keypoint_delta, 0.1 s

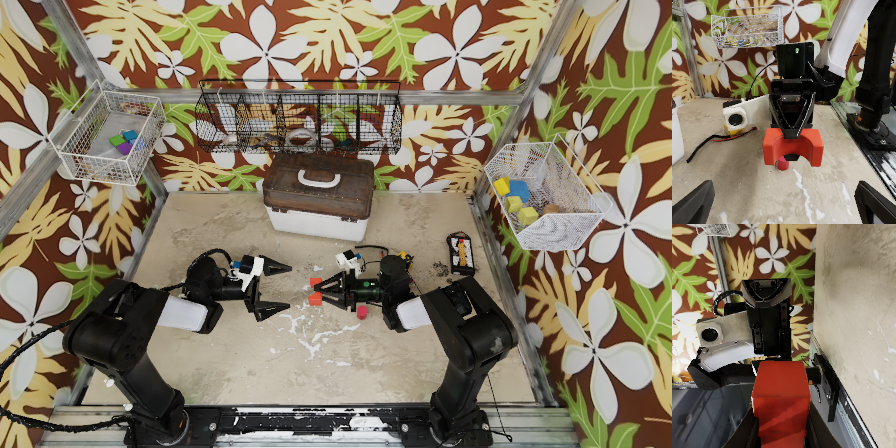R -40 734 373, -100 5 0, 5 100 -7, 29. L -120 721 379, 100 1 4, 4 -4 -100, 95. Camera 898, 0 78 62, 100 0 0

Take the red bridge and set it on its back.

R499494501502520497497462503 L504504501496502486506499495
